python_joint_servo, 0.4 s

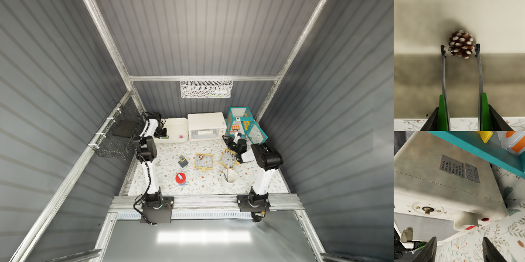R joints 8 112 35 64 -21 62, 447 -183 96, 86 47 -21, 2 -44 -90, 53. L joints 5 129 117 -69 1 0, 473 342 93, 13 1 -99, 7 -100 0, 48. Camera -115 49 882, 63 0 -77, -1 -100 -1
right.servo_j([0.133, 1.951, 0.616, 1.117, -0.362, 1.084])
right.gripper.move(0.053)
left.servo_j([0.088, 2.260, 2.041, -1.213, 0.009, 0.003])
left.gripper.move(0.048)

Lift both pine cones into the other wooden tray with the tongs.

right.gripper.move(0.054)
left.servo_j([0.081, 2.293, 2.079, -1.191, 0.013, 0.004])
left.gripper.move(0.046)
